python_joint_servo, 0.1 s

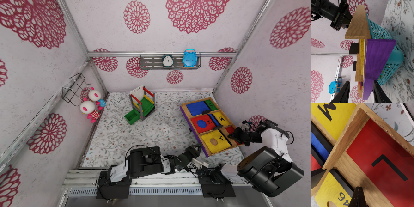R joints -50 79 59 -67 -28 -13, 209 -430 132, 39 26 -88, -48 -76 -43, 0. L joints -82 127 55 72 -27 88, 150 -215 121, 58 -82 0, 1 0 -100, 40. Camera -61 61 800, 64 0 -77, -1 -100 0
right.servo_j([-0.864, 1.379, 1.024, -1.167, -0.482, -0.233])
right.gripper.move(0.000)
left.servo_j([-1.437, 2.221, 0.964, 1.252, -0.475, 1.540])
left.gripper.move(0.040)

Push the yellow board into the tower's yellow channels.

right.servo_j([-0.859, 1.378, 1.002, -1.151, -0.479, -0.235])
